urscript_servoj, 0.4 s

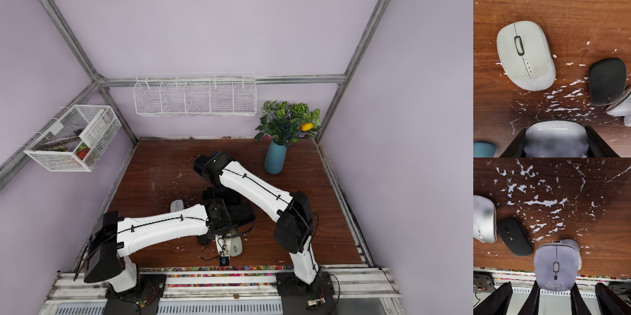R joints 50 116 113 -88 -6 46, 231 -6 156, -10 4 -99, 6 -100 -4, 83. L joints -69 104 85 -67 -15 108, 168 -11 109, 24 3 -97, -5 100 1, 55. Camera -46 -59 798, 63 0 -78, -1 -100 0
servoj([0.8660, 2.0230, 1.9640, -1.5442, -0.1070, 0.7997]) # right
rq_move(15) # right
servoj([-1.1969, 1.8229, 1.4897, -1.1658, -0.2558, 1.8929]) # left
rq_move(97) # left

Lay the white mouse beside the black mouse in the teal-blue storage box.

servoj([0.8705, 2.0689, 1.8942, -1.5029, -0.1090, 0.7951]) # right
rq_move(12) # right
rq_move(152) # left
